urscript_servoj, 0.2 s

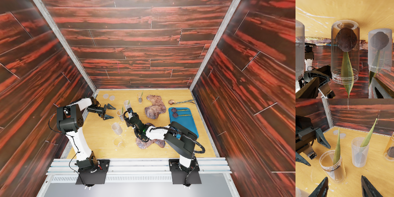R joints 58 106 53 36 21 12, 322 94 150, 77 57 -28, 57 -82 -10, 53. L joints 12 124 88 -78 63 -63, 363 233 108, 0 -91 -42, 100 1 -1, 83. Camera -46 -66 797, 64 0 -77, -1 -100 -1
servoj([1.0109, 1.8493, 0.9255, 0.6331, 0.3628, 0.2129]) # right
rq_move(109) # right
servoj([0.2082, 2.1684, 1.5330, -1.3566, 1.0920, -1.1081]) # left
rq_move(27) # left

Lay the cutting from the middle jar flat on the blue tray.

servoj([1.0511, 1.9231, 0.9678, 0.7810, 0.4195, 0.1287]) # right
rq_move(107) # right
rq_move(25) # left
